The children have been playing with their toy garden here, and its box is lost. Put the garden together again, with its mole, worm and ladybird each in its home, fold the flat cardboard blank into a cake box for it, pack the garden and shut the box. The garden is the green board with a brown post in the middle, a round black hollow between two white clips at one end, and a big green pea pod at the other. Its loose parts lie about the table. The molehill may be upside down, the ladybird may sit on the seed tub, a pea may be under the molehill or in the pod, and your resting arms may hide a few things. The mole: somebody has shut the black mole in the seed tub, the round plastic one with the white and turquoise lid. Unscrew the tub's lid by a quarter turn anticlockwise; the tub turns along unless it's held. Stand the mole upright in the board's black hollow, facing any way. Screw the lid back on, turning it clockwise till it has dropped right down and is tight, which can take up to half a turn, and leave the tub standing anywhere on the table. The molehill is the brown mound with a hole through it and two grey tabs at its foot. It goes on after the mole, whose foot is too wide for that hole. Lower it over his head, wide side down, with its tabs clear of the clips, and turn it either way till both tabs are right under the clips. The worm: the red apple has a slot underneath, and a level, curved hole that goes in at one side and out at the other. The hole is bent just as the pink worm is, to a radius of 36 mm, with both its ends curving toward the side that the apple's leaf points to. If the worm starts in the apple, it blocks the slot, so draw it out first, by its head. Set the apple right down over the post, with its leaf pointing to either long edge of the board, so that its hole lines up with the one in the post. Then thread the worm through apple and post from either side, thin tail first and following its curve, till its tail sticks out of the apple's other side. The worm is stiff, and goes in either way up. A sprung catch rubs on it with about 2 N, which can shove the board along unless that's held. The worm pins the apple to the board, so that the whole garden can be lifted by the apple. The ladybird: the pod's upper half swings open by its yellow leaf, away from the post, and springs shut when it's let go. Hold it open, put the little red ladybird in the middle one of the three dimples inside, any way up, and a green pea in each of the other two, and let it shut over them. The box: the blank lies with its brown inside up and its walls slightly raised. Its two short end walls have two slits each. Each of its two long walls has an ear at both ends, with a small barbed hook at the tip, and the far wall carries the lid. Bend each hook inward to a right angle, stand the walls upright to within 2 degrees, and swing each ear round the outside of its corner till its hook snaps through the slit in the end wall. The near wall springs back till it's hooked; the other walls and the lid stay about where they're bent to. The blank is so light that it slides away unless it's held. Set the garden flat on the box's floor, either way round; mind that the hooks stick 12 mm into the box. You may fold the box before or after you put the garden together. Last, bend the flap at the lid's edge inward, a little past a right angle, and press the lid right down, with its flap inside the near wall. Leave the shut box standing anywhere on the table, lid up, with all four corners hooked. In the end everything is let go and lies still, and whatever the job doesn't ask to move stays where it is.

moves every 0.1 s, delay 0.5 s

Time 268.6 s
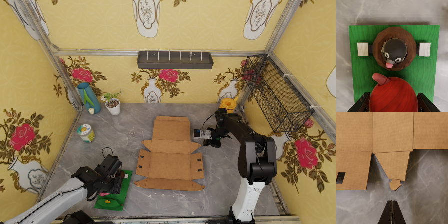C549 R554699364463593503505499600000 L441696310501597524599502489057

L505484508505500497490
L505484508505500497490
L505486507504500497490
L504490505503500498490
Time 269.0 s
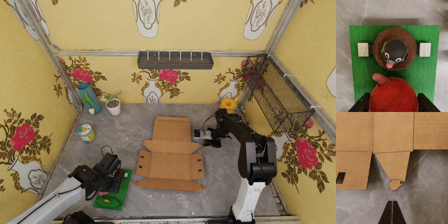C549 R554699364463593503505499600000 L440695309500597523599502489057

L502496502
hold
hold
hold
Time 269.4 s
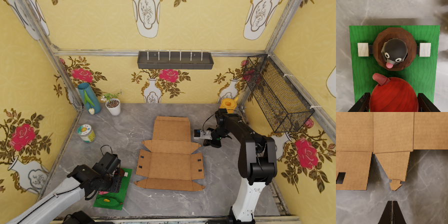C549 R554699364463593503505499600000 L441692310502597526599501489057

hold
hold
L502493499499504500490
L503487497497507502490
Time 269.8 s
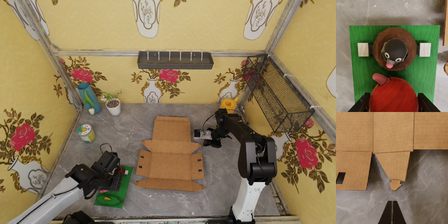C549 R554699364463593503505499600000 L441691311502596527599501489057

L515479505498514501490
L525477513499520500490
L533483516499525500490
L536489516498528501490
L537494514498529502490
L538495515498529501490
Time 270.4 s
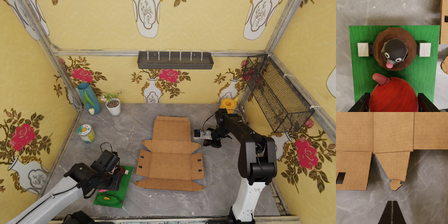C549 R554699364463593503505499600000 L442687312504596526599501485057

L539496515498530501490
L540496516499530500490
L541498516499530499490
L542499515499530499490
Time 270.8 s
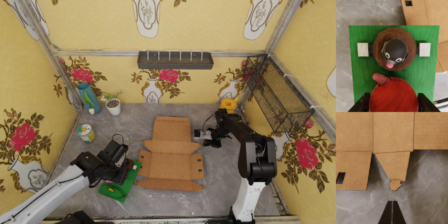C549 R554699364463593503505499600000 L453682318509597524592501461057

L543500515500530499490
L544501514500531498490
L543503512500531498490
L543504512500531497490
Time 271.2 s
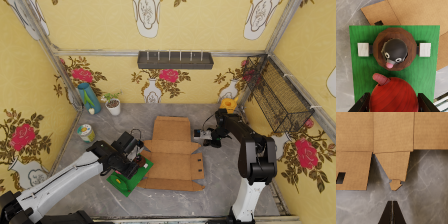C549 R554699364463593503505499600000 L464680323513597519578501437057

L544506511500531497490
L545506510500531497490
L546508509500531497490
L546510508500531496490
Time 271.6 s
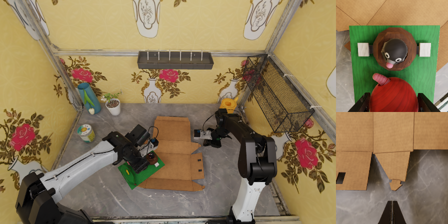C549 R554699364463593503505499600000 L476679329518597514557501418057

L546513507499531496490
L543515505499529496490
L533513501498523497490
L525516498498517497490
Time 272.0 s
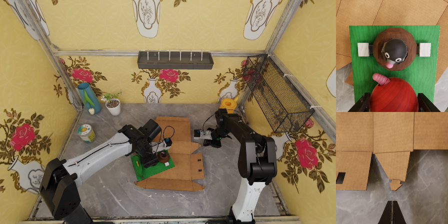C549 R554699364463593503505499600000 L489680335523597510532503405057

L519517497498513497490
L517519498498510497490
L516519499499507497490
L514517499499505496490
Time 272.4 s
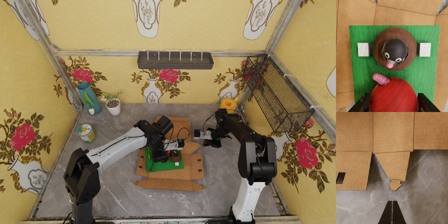C549 R554699364463593503505499600000 L502684340527596506507504400057

L512515497499504496490
L509514496498503497490
L506518493496503499490
L505519492496503499490
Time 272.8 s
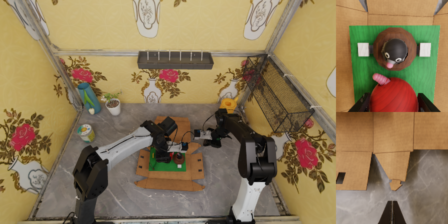C549 R554699364463593503505499600000 L504689341527596503498504400057

L505519491495503499490
L504519491495503499490
L504518490495502500490
L503517491495502500490
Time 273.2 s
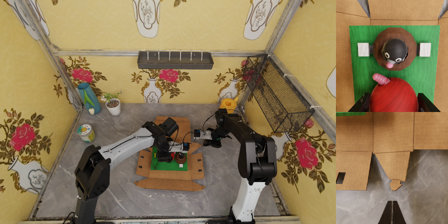C549 R554699364463593503505499600000 L506689342529596505497506400057

L503516490495502500490
L503515491496502499490
L503514491496502499490
L503513491496502499490
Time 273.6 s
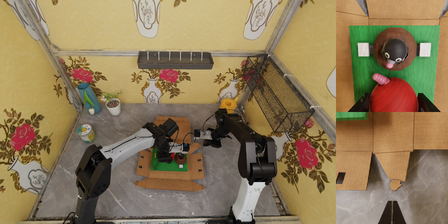C549 R554699364463593503505499600000 L506691342529596504496506400057

L504511492496502499490
L504509493496502499490
L503507494497502499490
L501505496
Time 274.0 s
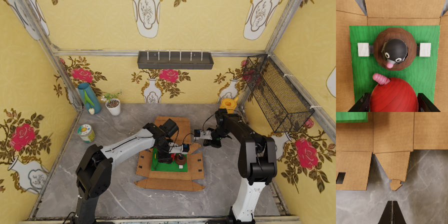C549 R554699364463593503505499600000 L506693341528596504496505400057

L500502498
hold
hold
hold
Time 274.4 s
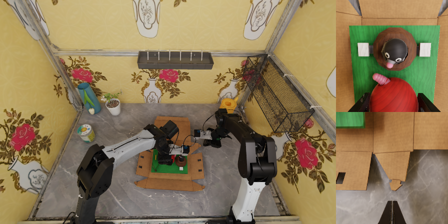C549 R554699364463593503505499600000 L507695340529596501495502400057

hold
L502503502
L505507502501500499490
L505514502
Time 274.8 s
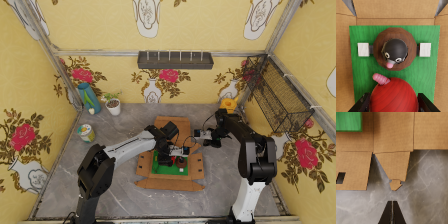C549 R554699364463593503505499600000 L507695339530595500494501400057

L504518500
L501519498
L500518498500500501490
L500512499
L500508500500500500490
L499505500
L499504500
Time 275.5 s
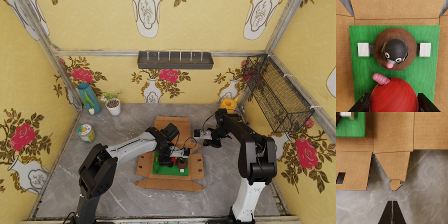C549 R554699364463593503505499600000 L508700339530595500494502400057

L499503500
L499503500
L499503499499500501518
L498503499499500501518
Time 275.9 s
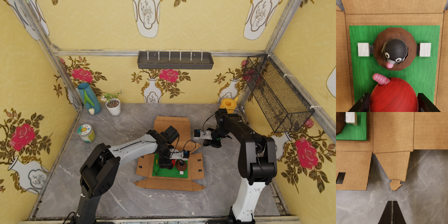C549 R554699364463593503505499600000 L508703339530595500493502400057

L498503499499500501514
L497503499
L496503499
L496503499
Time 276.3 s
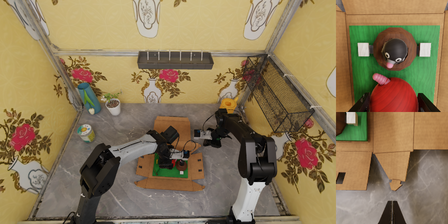C549 R554699364463593503505499600000 L508703339530595500493502400059

L496503499
L496503499
L491495496498500504500
L487487493497500505500
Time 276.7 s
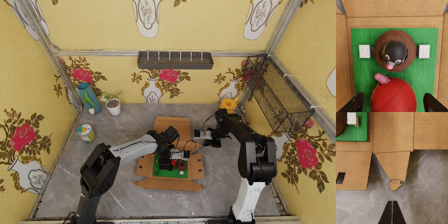C549 R554699364463593503505499600000 L508703339531595500493502400073

L486471494497500504500
L486458497
L481452507501502499486
L474451517503504496486
L467460525504503494476
L464471527503503494483
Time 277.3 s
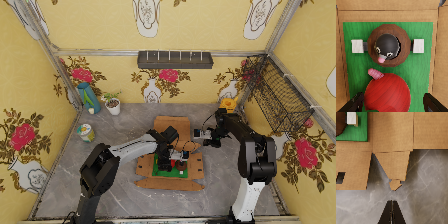C549 R554699364463593503505499600000 L506702337527596496492498400073

L465479525502503495491
L477483516502503496500
L478486517503503495484
L476489519502502495484
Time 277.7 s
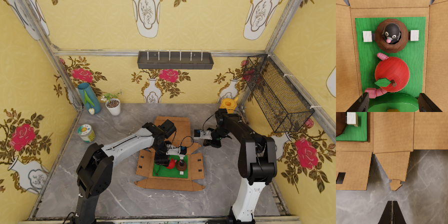C549 R554699364463593503505499600000 L500692342528596496491499400052

L471492522502502495491
L475493519502501496500
L475498520502501496485
L476502520501502496485
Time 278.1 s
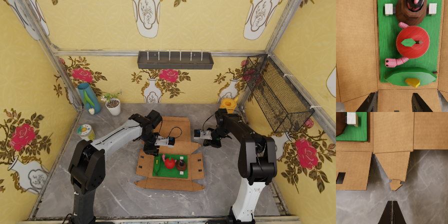C549 R554699364463593503505499600000 L489690350530595497492499400036

L473506522500502496492
L477507519500501497500
L480509516500501497486
L486508513500502497486
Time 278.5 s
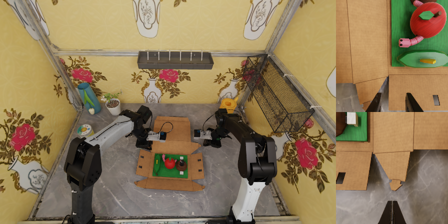C549 R554699364463593503505499600000 L479690357532595499493501400021

L488508512500502497500
L491507511500501497500
L490505510
L493502510
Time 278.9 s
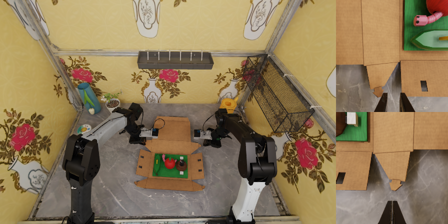C549 R554699364463593503505499600000 L470693363534594499494501400003

L495501509501501497500
L496501508501501497500
L495502508
L495502507
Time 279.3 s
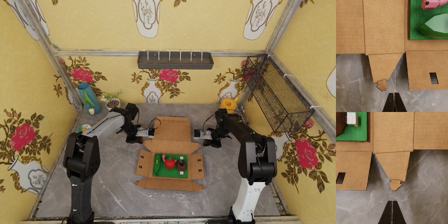C549 R554699364463593503505499600000 L466697365534594497493500400000

L496502506500499498500
L498500504
L500499504
L501498503
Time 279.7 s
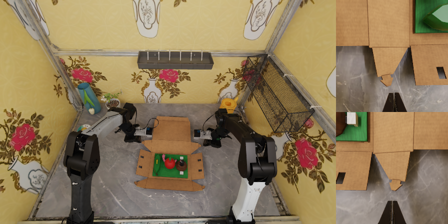C549 R554699364463593503505499600000 L464698367535594497492500400000

L501498503
L501498503
L501498503
L501498503
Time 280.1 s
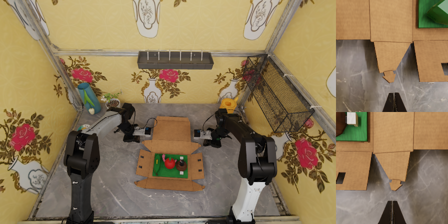C549 R554699364463593503505499600000 L462699368535594497492500400000

hold
hold
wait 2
R500504502501500500500 L500505501501499500500
R500508504 L499508503
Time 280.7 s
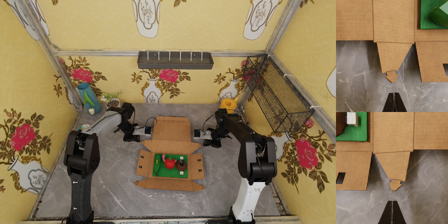C549 R554699364463593503505499600000 L463698369536593498493500400000

R501508504 L499509502
R501510501 L498512499
R501510500 L497515496
R501511499 L497516495
R501512499 L497516494
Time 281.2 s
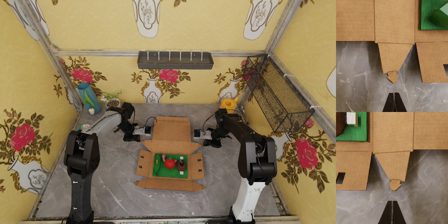C549 R554699364462593503505498600000 L463698370537593499493502400000

R501511498 L497514495
R501509498 L497512494
R501508497499501500500 L497510494
R501506497 L498508494
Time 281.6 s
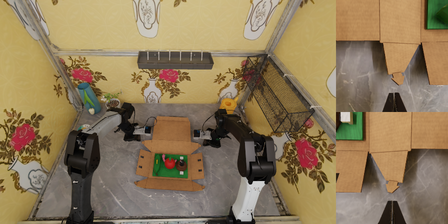C549 R554701365462593504505498600000 L463701370537593500493503400000

R501505497 L498506494
R501505498 L498505495
R501504498 L498505495
R501504498 L498504494
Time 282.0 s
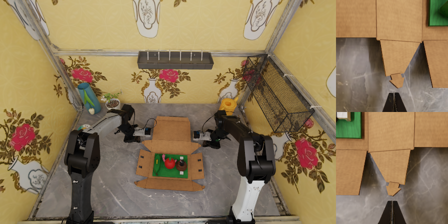C549 R554703365462593503505498600000 L462703370537593500493502400000

R501504498 L499502495
R501503499 L499501497
hold
L500498501
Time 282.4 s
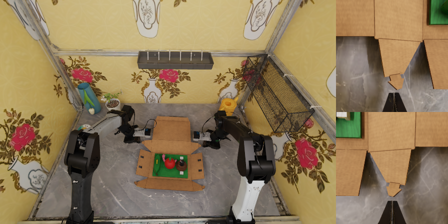C549 R554703365462593503505498600000 L462704370537593500493502400000

L500498500
L500498500
L500498500
L500497501
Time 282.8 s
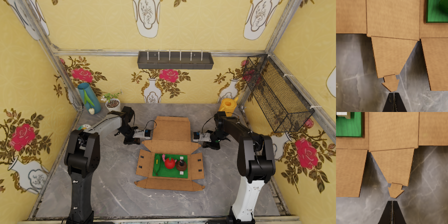C549 R554704364462593503505499600000 L462705368537593498493501400000

L500497501
L500497501
L500497501
R498500500 L502497501500499500500
R496499500 L504498501
R493498499 L507496500
R490497499 L510495500
R488496499 L512493500
R484494499 L515492499
R483494500 L517492500
R483493501 L517491501
R485493502 L516491503
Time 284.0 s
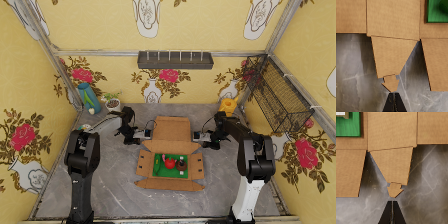C549 R554704364463593503507500600000 L462705368537593498494500400000

R486493502 L515492503
R489493502 L512493503
R490493503503499500500 L510494503
R491493503503498500500 L509494503
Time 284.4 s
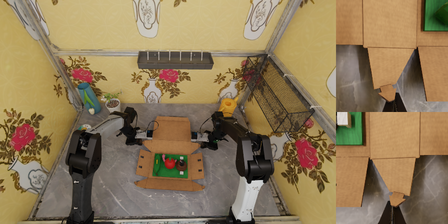C549 R551704363462593501507501600000 L466705367537593497494499400000

R492493503503498500500 L509495503
R497490499502497500500 L502491501501502500500
R503486496501496500500 L496488499500503500500
R506478495501497500500 L491482497499502500500
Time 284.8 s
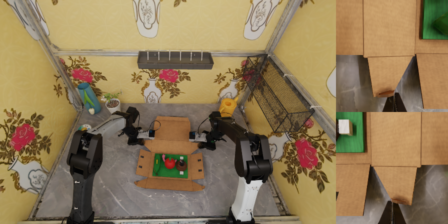C549 R549705363463593501508502600000 L467705367536593497495499400000

R508470495501498500500 L487477496498500501500
R506466503504498500500 L491475499500500500500
R503464509507498500500 L494474505503500499500
R500468499508498500500 L497479497504500499500
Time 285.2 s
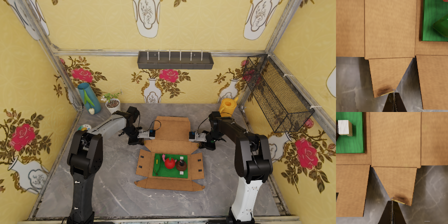C549 R549705363463593501508502600000 L468703367536593498495500400000

R499474485507498500500 L499483487503500499500
R499478469506498500500 L498487474
R498483462505498500500 L497490468
R498485460505498500500 L498492466
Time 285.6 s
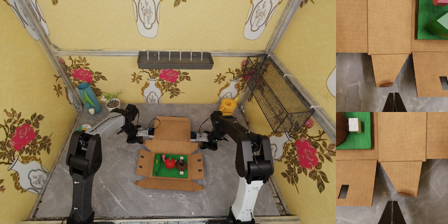C549 R551701362463593499508504600000 L467698367536593497495499400000

R498487476505498500500 L501495478
R498489476505498500500 L500497479
R498492473504498500500 L499500476
R498494461503498500500 L496501466
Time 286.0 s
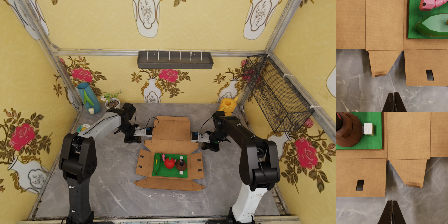C549 R551697353463593500508503600000 L465694361537593499495501400000

R498491469504498500500 L498499473
R497492470505498500500 L498499475
R497496467504498500500 L496503473
R497499460503498500500 L494506465499499501500
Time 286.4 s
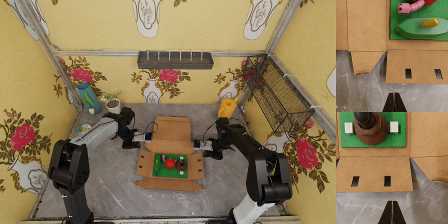C549 R552696343463593501508502600000 L465692353537593499495502400000

R497497469503499500500 L495504472
R498498470503499500500 L495505474
R498501466 L494508472
R499504460 L492511466
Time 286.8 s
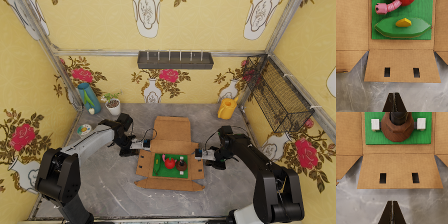C549 R552696330463593501507502600000 L464692342537593499494501400000

R499503466 L494508473
R499500480 L494509478
R499499490 L494510481
R498498495 L493511481
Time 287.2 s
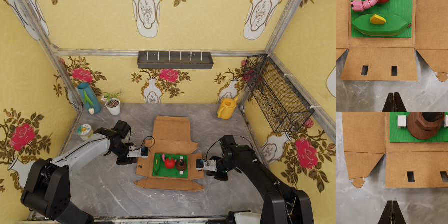C549 R552697319463593502507501600000 L462693332537593498494500400000

R498498496 L494509484
R498497496 L495508488
R499497496 L496508490
R499497496 L496508491
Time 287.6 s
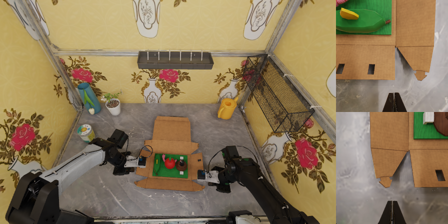C549 R552698311463593503507500600000 L461695322538593498494501400000

R499497496 L496507492
R499497497 L496506494
R499497497 L496506494
R499497497 L496507493499500502500
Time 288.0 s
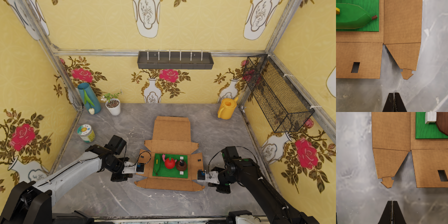C549 R552699310463593502507500600000 L459696317538593499495501400000

R499498497 L496507494
R499499498 L496506496
L497505497
L497504498
